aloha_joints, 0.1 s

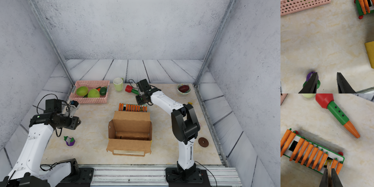R joints 29 111 90 -35 3 5, 441 -66 143, 51 22 -83, 40 -92 0, 6. L joints 10 58 54 -59 12 22, 239 312 189, 48 -13 -87, -25 -97 0, 34. Camera -145 -56 875, 66 0 -75, 0 -100 1
[0.181, 1.014, 0.948, -1.032, 0.211, 0.388, 0.37, 0.513, 1.943, 1.571, -0.610, 0.051, 0.083, 0.07]

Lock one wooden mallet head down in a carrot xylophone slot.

[0.181, 1.014, 0.948, -1.032, 0.211, 0.388, 0.38, 0.518, 1.940, 1.570, -0.623, 0.049, 0.094, 0.00]
